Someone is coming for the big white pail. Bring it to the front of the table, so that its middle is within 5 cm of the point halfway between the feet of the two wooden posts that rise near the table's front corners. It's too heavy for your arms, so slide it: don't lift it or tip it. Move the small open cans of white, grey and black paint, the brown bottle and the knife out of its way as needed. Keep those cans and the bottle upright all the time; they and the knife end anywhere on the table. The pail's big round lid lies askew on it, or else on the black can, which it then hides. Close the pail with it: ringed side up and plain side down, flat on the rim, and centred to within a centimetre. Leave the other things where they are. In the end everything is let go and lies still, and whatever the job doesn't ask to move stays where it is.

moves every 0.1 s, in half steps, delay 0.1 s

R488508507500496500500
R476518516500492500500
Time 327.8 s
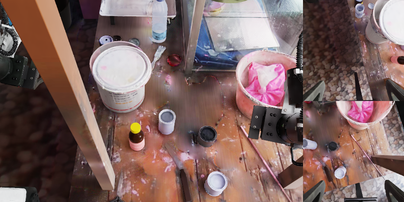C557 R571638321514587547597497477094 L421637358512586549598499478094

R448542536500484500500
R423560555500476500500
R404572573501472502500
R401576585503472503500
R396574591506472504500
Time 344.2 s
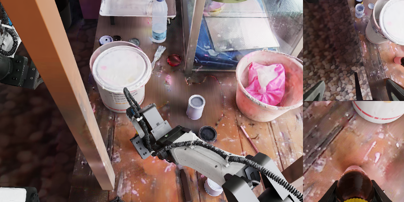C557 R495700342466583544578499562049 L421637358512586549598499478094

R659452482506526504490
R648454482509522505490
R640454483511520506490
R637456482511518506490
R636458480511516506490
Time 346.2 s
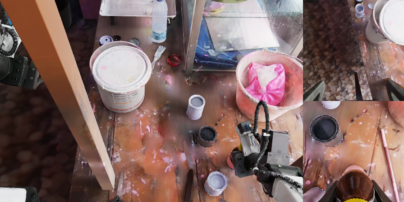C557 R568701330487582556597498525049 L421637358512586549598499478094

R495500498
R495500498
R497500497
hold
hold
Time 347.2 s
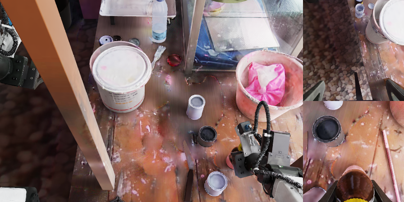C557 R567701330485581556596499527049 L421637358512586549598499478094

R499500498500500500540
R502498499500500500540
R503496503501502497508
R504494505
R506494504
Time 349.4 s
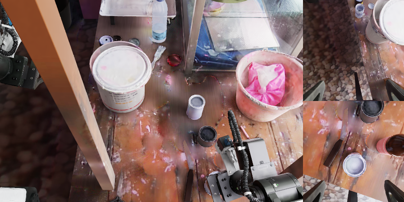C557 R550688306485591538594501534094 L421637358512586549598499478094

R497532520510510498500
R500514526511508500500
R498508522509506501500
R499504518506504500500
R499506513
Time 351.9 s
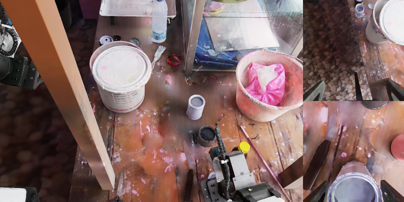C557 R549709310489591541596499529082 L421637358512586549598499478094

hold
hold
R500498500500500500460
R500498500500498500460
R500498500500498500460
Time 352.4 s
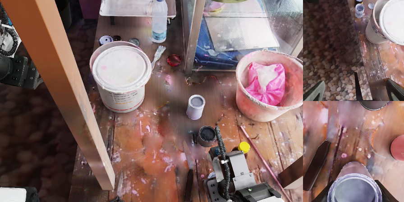C557 R549708310488590541596499529059 L421637358512586549598499478094

R500500500500500500460
R498498501500498500460
R498498501500498500460
R500490500
R498480501
R518464486500508500490
R539448474500516500490
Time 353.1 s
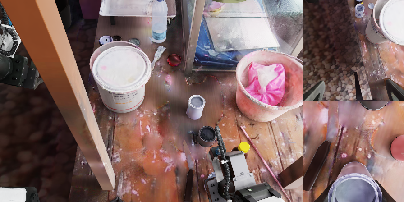C557 R549708310489590541596499529057 L421637358512586549598499478094

R567454458501530502490
R584470447500538500490
R565506452496530500490
R540542454489518500490
R514550466487506499490
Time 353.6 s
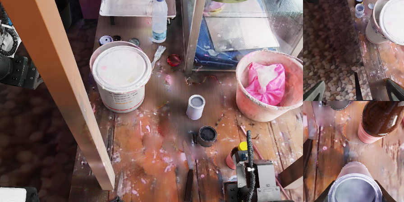C557 R562703304496588547600499509057 L421637358512586549598499478094

R504536483494502500490
R501512502
R500502511
R501500508
R501500508
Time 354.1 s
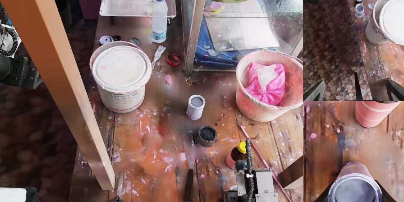C557 R563709300497591542600499508057 L421637358512586549598499478094

R500500506
R500500506
R500498506
R501500504
hold
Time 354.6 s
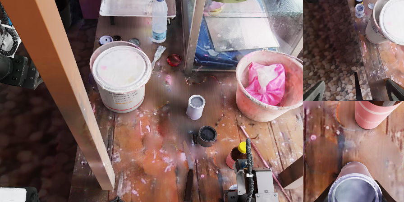C557 R563709301498590543600499508057 L421637358512586549598499478094

hold
hold
R498498501500498500539
R498500501500498500539
R498500501500498500531
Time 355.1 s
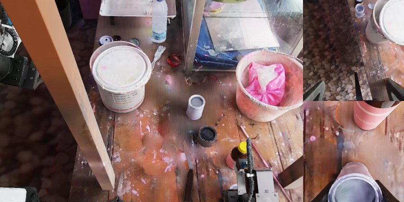C557 R563708301498590543600499507078 L421637358512586549598499478094

R499500498
R499500496
R499502496
R499502496
R499484496
R499466496
R493422499492506501500
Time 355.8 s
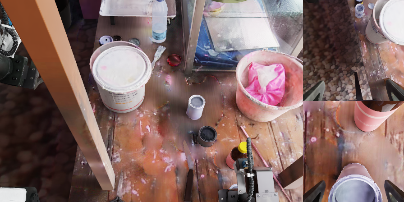C557 R563708301498590543600499508094 L421637358512586549598499478094

R487378505487514501500
R442396523483522500500
R406450525474528500500
R388512521462536498500
R396528531467546494500
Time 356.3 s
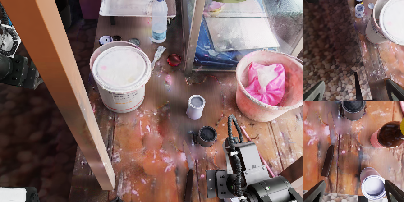C557 R549692308494592538600503509094 L421637358512586549598499478094

R416522542480548493500
R428516546490544496500
R463520530494538496500
R483522517496530495500
R498508512500522496500
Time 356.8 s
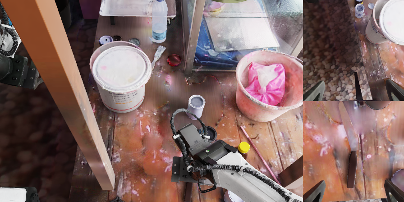C557 R532700314501598521599501490094 L421637358512586549598499478094

R500498511502516495500
R501492513505510496500
R500490511505508496500
R500492511504506494500
R502492510504504494500
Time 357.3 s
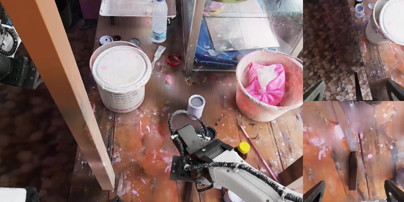C557 R532702314502598519599501484094 L421637358512586549598499478094

R503494507502504495500
R505496502
R506500498
R503500497
R504502494
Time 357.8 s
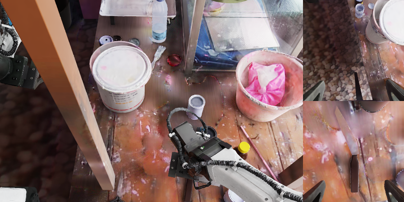C557 R531700316504597522598500481094 L421637358512586549598499478094

R502502495
R502502495
R502502495
R502500495
hold
hold
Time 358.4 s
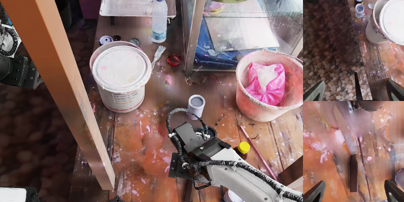C557 R532701316505598521598499481094 L421637358512586549598499478094

hold
hold
hold
R498512501500498500460
R498524501501500502460
R496546501501500502473
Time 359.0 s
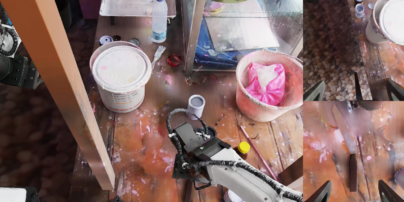C557 R532701316505598521598499481065 L421637358512586549598499478094

R498568501500500500492
R497572499
R496564501
R492546507506500504500
R495536509509500505500
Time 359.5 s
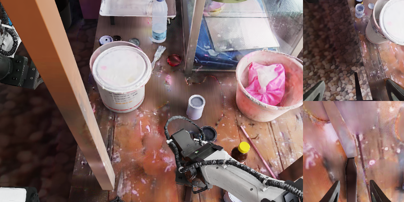C557 R532710315507598518598496482047 L421637358512586549598499478094

R496528506506500504500
R499522503
R499516503
R500516500
R501516497
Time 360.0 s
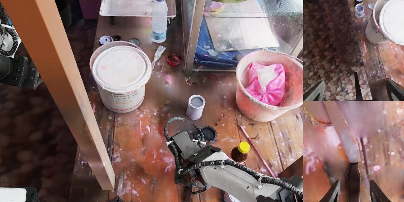C557 R531712316505598520598498482047 L421637358512586549598499478094

R501516497
R503512497
R502508499
hold
hold
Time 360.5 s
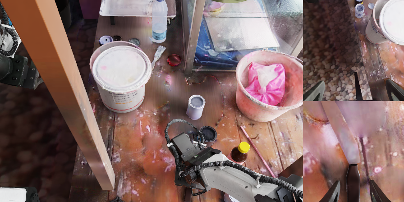C557 R531714315505598521598499482047 L421637358512586549598499478094

hold
hold
hold
R502500499500500500460
R502500499500500500460
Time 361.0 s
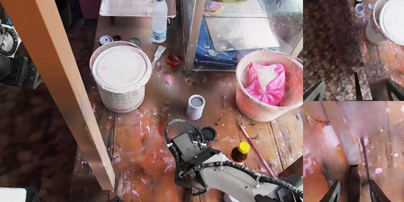C557 R531714316505598521598499482036 L421637358512586549598499478094

R502500499500500500476
R500498500500500500481
R502500499500500500481
R502500499500500500481
R500490500
R499480498
R481462497500494500490
R462444498500486500490
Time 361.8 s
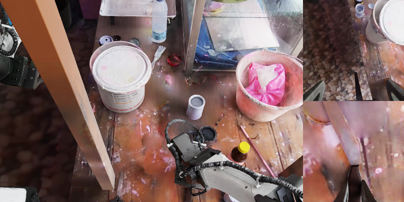C557 R531714316505598521598499482021 L421637358512586549598499478094

R422444495500472500490
R391452496503462503490
R379470493501454502490
R381488487497452497490
R387496487497452497490
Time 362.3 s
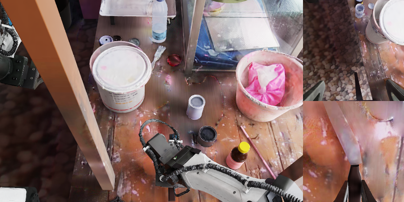C557 R514709315499597523600500503021 L421637358512586549598499478094

R388494489497452499490
R421508491497466499490
R453524495498480501490
R480526497496490501490
R485522500499494503490
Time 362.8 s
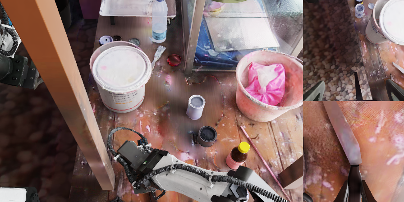C557 R499712312498598522597497524021 L421637358512586549598499478094

R485512500500494504490
R487508499500496504490
R487504499499496503490
R488502498
R488502498
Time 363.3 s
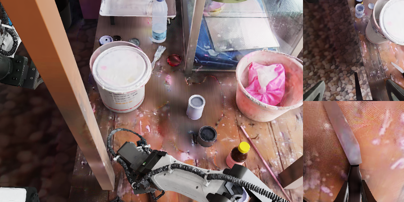C557 R498714313497598522597497525021 L421637358512586549598499478094

R488500498497496503490
R488500498
R490500497
R490500497
R491500499
R493500499
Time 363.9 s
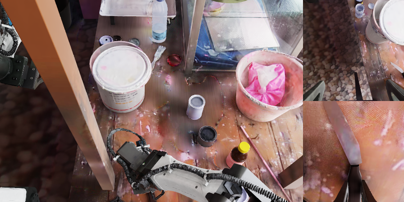C557 R498714313497598522597498526021 L421637358512586549598499478094

R497500499
hold
hold
hold
R501500497500500500540 L500500500500500500460
R502500499500500500540 L500500500500500500460
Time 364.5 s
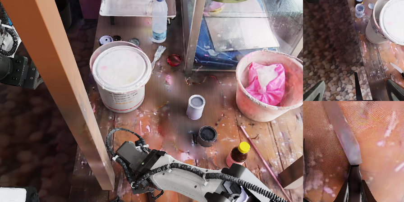C557 R497714313495598521596499526025 L421637358512586549598499478084

R502498499502500499539 L500500500500500500460
R503498503502500499510 L500500500500500500476
R503496503502502499505 L500500500500500500485
R503498503
R503498503
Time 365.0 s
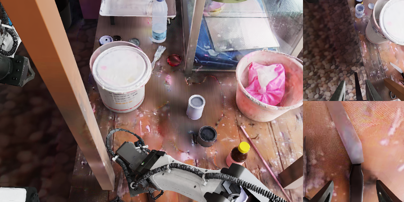C557 R497715312495598520596500527068 L421637358512586549598499478031

R503496503
R503496503
R503478503 L503510514498498490500
R503460503 L507518527499496481500
R500424504510514520500 L516544562497490456500
R497388508517526538500 L527566595495488433500
R493370526525542563500 L538580623494484414500
R489378541529554579500 L547576638498484404500
